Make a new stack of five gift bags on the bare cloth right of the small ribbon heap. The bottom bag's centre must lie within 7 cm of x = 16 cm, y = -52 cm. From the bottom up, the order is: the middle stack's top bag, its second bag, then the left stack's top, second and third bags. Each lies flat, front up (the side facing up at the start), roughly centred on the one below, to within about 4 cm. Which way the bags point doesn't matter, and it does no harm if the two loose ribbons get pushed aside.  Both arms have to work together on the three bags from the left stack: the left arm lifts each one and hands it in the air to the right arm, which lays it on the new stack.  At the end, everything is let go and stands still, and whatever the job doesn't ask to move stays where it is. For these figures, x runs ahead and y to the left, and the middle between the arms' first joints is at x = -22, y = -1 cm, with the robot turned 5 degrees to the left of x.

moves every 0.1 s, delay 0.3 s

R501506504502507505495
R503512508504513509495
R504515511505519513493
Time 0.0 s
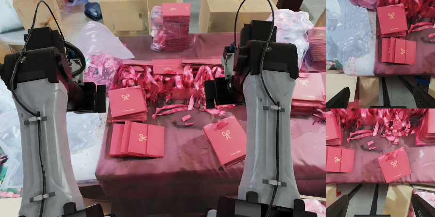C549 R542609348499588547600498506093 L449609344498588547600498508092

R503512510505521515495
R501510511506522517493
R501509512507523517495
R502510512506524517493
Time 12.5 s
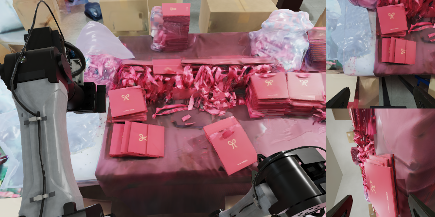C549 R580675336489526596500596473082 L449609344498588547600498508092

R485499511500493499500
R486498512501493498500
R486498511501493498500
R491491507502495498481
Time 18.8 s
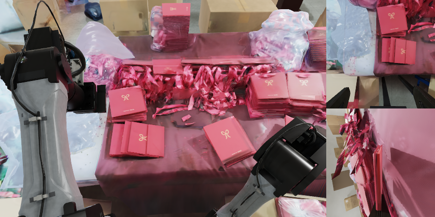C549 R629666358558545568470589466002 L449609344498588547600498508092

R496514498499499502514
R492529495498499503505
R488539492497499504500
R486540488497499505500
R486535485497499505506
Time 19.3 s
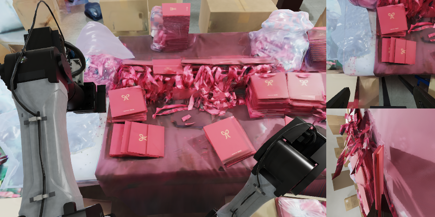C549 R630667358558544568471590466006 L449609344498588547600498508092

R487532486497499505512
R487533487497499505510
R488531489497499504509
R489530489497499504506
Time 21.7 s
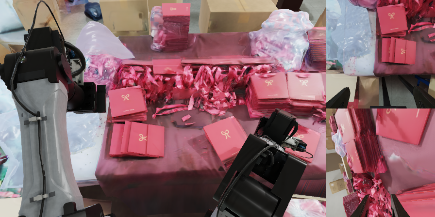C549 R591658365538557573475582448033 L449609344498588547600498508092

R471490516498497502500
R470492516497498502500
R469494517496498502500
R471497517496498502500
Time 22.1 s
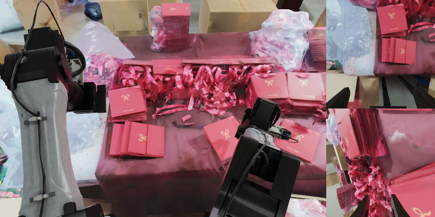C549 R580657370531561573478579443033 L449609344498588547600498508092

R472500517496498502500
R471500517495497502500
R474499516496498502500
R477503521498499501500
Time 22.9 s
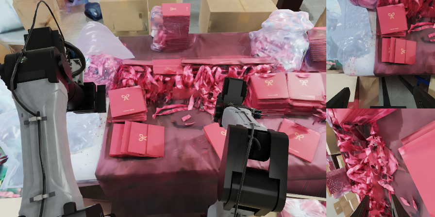C549 R556655385518569571485573433033 L449609344498588547600498508092

R498517513501503500500
R501518499498503501500
R505514491498503501500
R506517486497503501500
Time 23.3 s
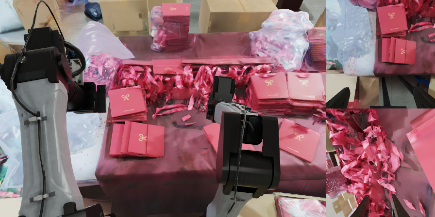C549 R551660392516569571485572433033 L449609344498588547600498508092

R506521483496503501500
R505524480494502501500
R505521481495502501500
R505517484496502501500
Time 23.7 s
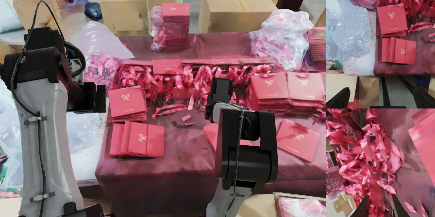C549 R551662393516568571485573433033 L449609344498588547600498508092

R506510490499502501500
R507502495502502500500
R507504493
R506507490
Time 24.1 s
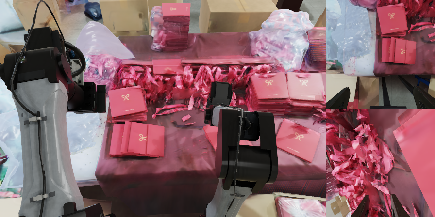C549 R551665391516570570485571432033 L449609344498588547600498508092

R506509489497502500500
R505509488497502500500
R505509489498502500500
R505509489498502500500
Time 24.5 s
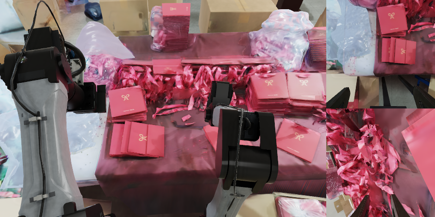C549 R551664392517567572485574434033 L449609344498588547600498508092

R505506491
R504501495
R502497498
R502496499
R501496500
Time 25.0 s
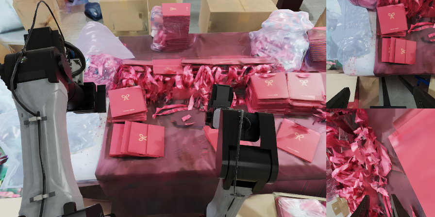C549 R552667389517570570484572432033 L449609344498588547600498508092

R501498500
hold
hold
hold
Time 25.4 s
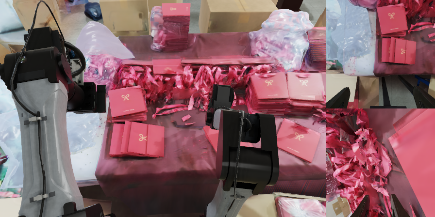C549 R552666389517569570484573433033 L449609344498588547600498508092

R501500500500500500528 L506509511500498495494
R502500500500500501528 L512518521499495491494
R502500500500500501514 L519527529498493486500
L518524521497495487500
R500500501 L519521522498493486494
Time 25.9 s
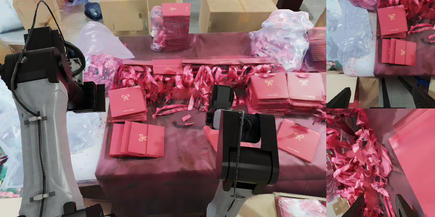C549 R553666389518569570484573433054 L449609345498587549600497509088

R501500501 L521518526501492485494
L522519526500492485500
R502501496 L524524526499491483494
R503502492 L525523529500490482494
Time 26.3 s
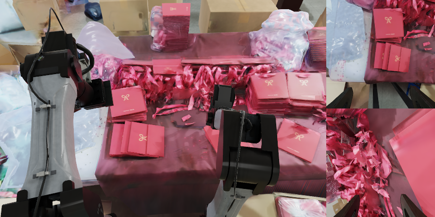C549 R554666389519569570483573433061 L453616354504587549598487516083

R503503489 L523521525499491483500
R502503488 L524523525498491482494
R501504487 L525523528499490482494
R501504489 L524522525499491483500
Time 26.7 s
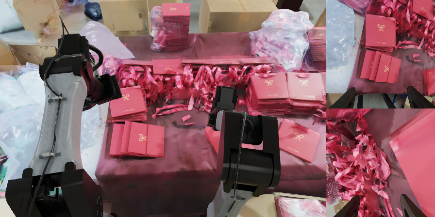C549 R555666387519569570482573434061 L459622364511585552593473524076

R502504488499497500500 L524524524498491483494
R502504488499497500500 L525524527498490482494
R501504488499497500500 L524523524498492484500
R501489494500497499500 L523525522497492483494
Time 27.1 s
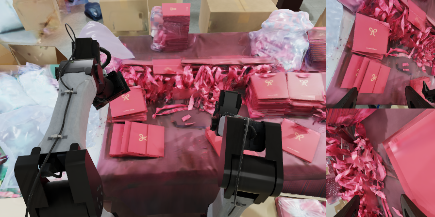C549 R557666383519568570482573434061 L464628374518581556585458532069

R501474500501497499500 L523524523498491483494
R501463504502497499500 L523523524498492484500
R508468497508494498500 L524525522496492484494
R514478487512492498500 L523525522497492484494
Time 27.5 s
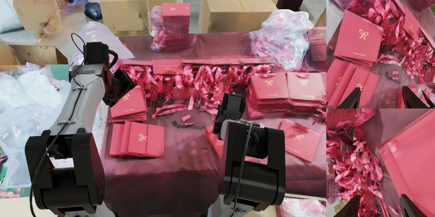C549 R559666379519569569482572433061 L469634384524576561574446539061

R515495472510489498500 L522524522497492484500
R505510473503489499500 L518521514496494487500
R501511474504486500500 L518521514496494488494
R502508473507485499500 L519521517498494487494
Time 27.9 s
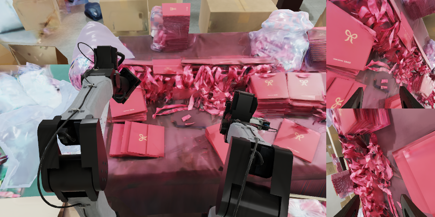C549 R564656375521562576484579441061 L475639393529571565562435544054

R505508466508485499500 L522523521498494486500
R499507474505486499500 L518524514496495488500
R497506475507484500500 L518525515496494488494
R500505473509483499500 L518522519498493488494
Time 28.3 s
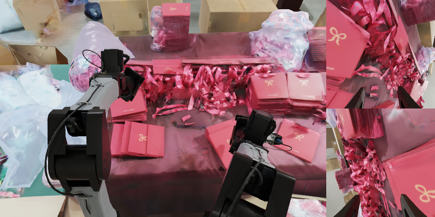C549 R570659364517556581487583445061 L479643401531566569550427546048

R502507467510483499500 L520526522498492487500
R495504477508483499500 L515524515497494490500
R495505480509483500500 L512526512497494491500
R500509478510485501500 L511527513498494492500
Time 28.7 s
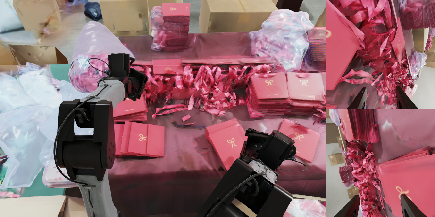C549 R575661354513551585490586449061 L482647407534561571540422548043

R505516473510486503500 L513535512498495492500
R499512481509487502500 L511535506496496494500
R499510487511488500505 L507532501496497497500
R501508491511490499505 L503523501
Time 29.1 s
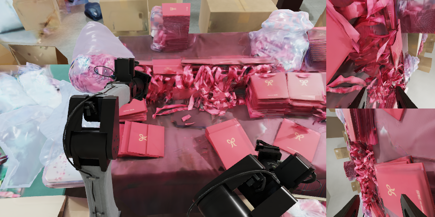C549 R581664343507544589493590456061 L486653414536556575527417549043

R503511490510492500500 L502520501500499500500
R502509493509493500500 L502521500
R503505495508493499500 L502521498
R501501499507494499500 L502518498
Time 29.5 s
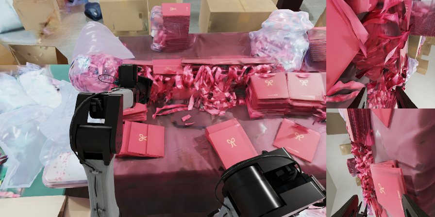C549 R584670336503538593493593463065 L488660416536554576522416550043

R501500503506494497500 L502513498
R501500505505494497500 L502511498
R499504505504495498500 L502511498
R500505505504495498500 L502511498
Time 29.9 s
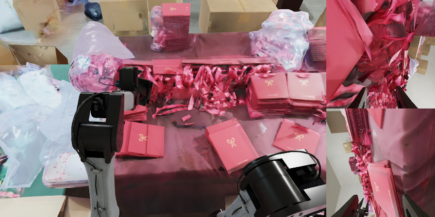C549 R585673334501533594493594467065 L488662416536554576522416550043

R498506505504495499500 L502510498
R496507505503495500500 L502507498
R496504505503495500500 L502503499
R495502504503496501500
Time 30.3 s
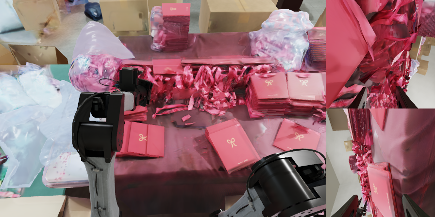C549 R586675334501532595497595468065 L488664416535555576522416550043

R496501504503496500500
R495501503503496502500
R493502503502496503500
R493501503502496503500
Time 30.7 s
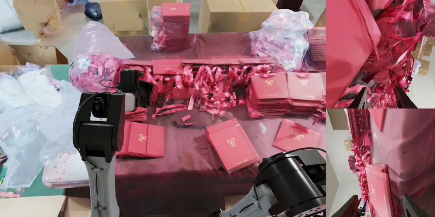C549 R587676334501531595500595469065 L488665416535556575522417551043

R495500503502496502500
R497500503501497501500
R499499502
R502498502
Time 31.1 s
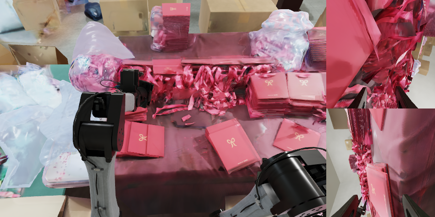C549 R586676334499530595498595470065 L488665416535556575522417551043

R503498501
R502499501
hold
hold
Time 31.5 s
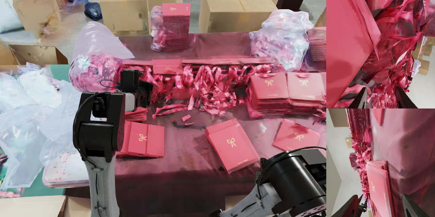C549 R585676335497529596498596471065 L488665416535556575522417551043

hold
R497500503500499500509 L494500501501499499523
R494500506500497500509 L488500502501498500523
R489500509500495500500 L489501501500498500511
R487500510500494500500 L491501501
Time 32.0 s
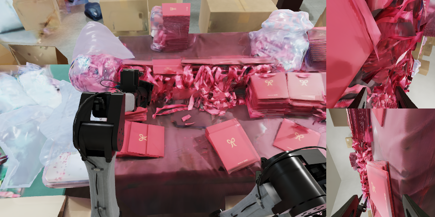C549 R585676335496529596499596471067 L488665416535555576522417551049

R485500510500493500500 L492501500
R485500510500493500500 L492501501
R485500510500493500500 L486501501499498500500
R485499510500494500500 L479501502499496500500
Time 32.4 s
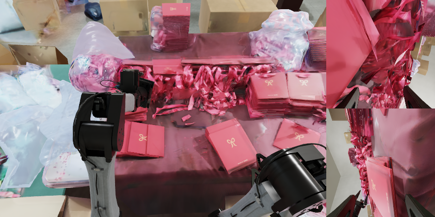C549 R581676338490529595501596471074 L488665416535555576522416550065

R485499510500494500500 L475500502500495500500
R485499510500494501500 L475501502500495500500
R491492507502496499484 L476500502500496500500
R498484504505498497484 L475499503500496500500
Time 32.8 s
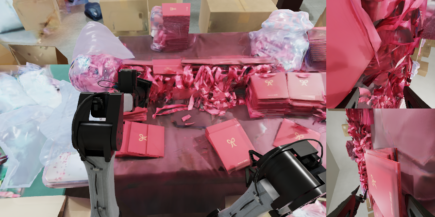C549 R576676342482529594503596471074 L485665416533555577521416551065

R501481502506500496476 L475496504500495500500
R500480502507500497483 L475494505501495500500
R497485500505500501477 L480479506502496500500
R493490498503499504484 L485464506503498500500
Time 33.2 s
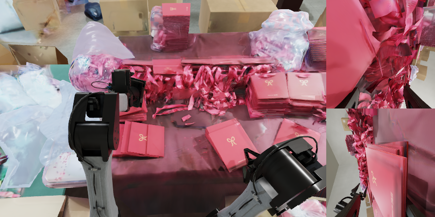C549 R573675344478528593506596472059 L479665417530555578519416551065

R491492497502499504492 L489449507505498500500
R492493497502500503500 L491446508508499500500
R493493498503500502484 L479448502512503499500
R492493498503500503484 L468453495514508497500
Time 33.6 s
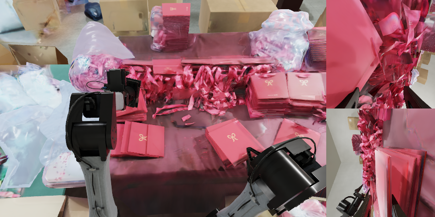C549 R575670346479523595511597480027 L474666417528558577517418555065

R491494498502500504493 L464461489513511497500
R491497497500500506489 L465469486512515497505
R493499497498500506489 L470470489513518496505
R494498498498500505500 L475469492514519497500
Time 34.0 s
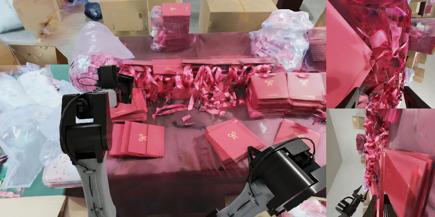C549 R575667346479518596515598485012 L466660417529553580516415551065

R498492499500500502500 L474472490514519496500
R502487501502500499500 L472474489513520496500
R503486502 L473477489512519496500
R510476505500504500499 L474478489512518496505
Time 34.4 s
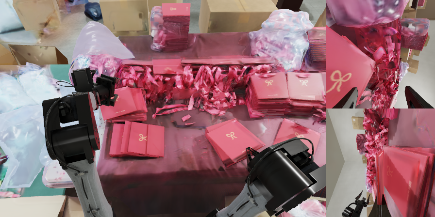C549 R574667346478519596510598483002 L452656413539545580517411542070

R516466507498508501499 L476477490513518497505
R523457509498512501499 L475477490514518497500
R523465508498512500499 L481477492514515499500
R528473508496516503499 L477483494517514500500
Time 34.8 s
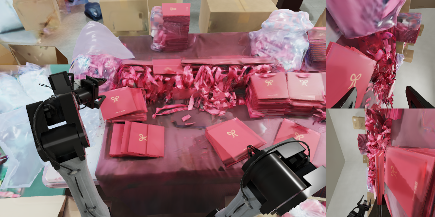C549 R574664346478518596510598484002 L442655410550539577517408535072

R534478508495519505499 L471489495519513502500
R535480508495519503499 L473493496518512502500
R542488508495522503499 L480501497515510502500
R546499507495524504499 L490505500514509503500
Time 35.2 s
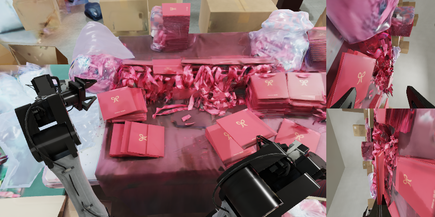C549 R580652349487520597507598480002 L432654407561530573517404524074

R541503505495521504499 L496502501512507502500
R542506504495521505499 L503509500508506501500
R543503504495522504499 L508516497504505499500
R541502504496521503499 L510521495501504497500
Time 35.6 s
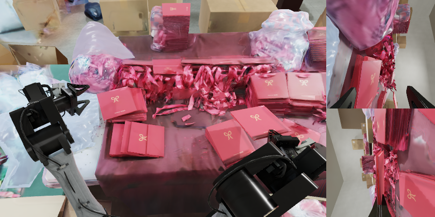C549 R590649352503525597502597475002 L425660406565523572520403513074

R546503504495523503499 L510517495499504497500
R550505504494526504499 L509508496499504497500
R541503502496522503499 L507497498501504498500
R542503500496523503499 L506493499503503499500
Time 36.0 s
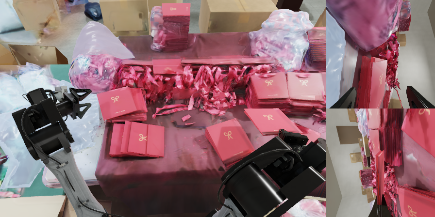C549 R600650354518530594494595471002 L426667406566522572521403510074

R547504500495525503499 L506493500503503498500
R540502500496521502499 L506494499502503498500
R542501499496522502499 L506495498501503497500
R541502499497522502499 L504496499
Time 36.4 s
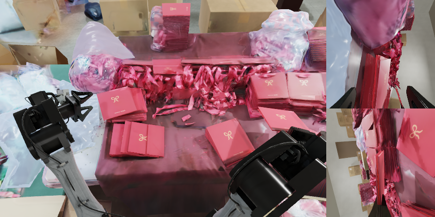C549 R611652356533535587486594467002 L426669406567522571521403511074

R540501500497522502499 L502497499
R529509496497518502499
R520513494498514502499
R514516493498511502499
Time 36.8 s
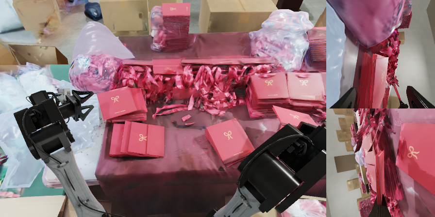C549 R622653359546540579479592466002 L428667405569520570519402509074

R511514494499509501499
R509511495499507500499
R508512495499507501499
R506513495499507501499
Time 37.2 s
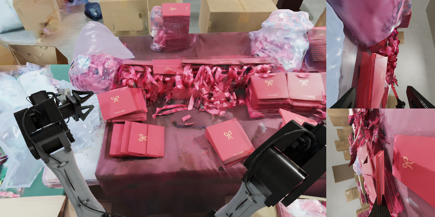C549 R626657358553543573474590465002 L428667405569519570518402509074

R506513495499506501499
R505514494499506502499
R504513493499506502499
R504509493499506502499
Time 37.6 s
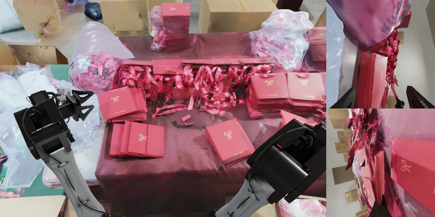C549 R628659359555543572474590465002 L428667405569519570519402509074

R503507493499505502499
R503507493499505502499
R503507493499505501499
R503507494499505502499
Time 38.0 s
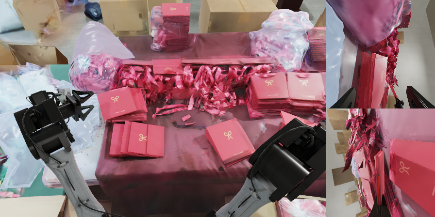C549 R628661359555544571473590465002 L428667405569519570519402509074

R502507494499504502499
R501506495499503501499
R499506497
R499505498
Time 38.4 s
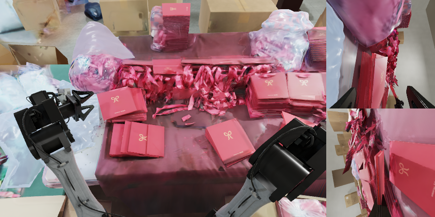C549 R629661358557544570472590466002 L428667405569519570519402509074

R499503499
hold
hold
hold
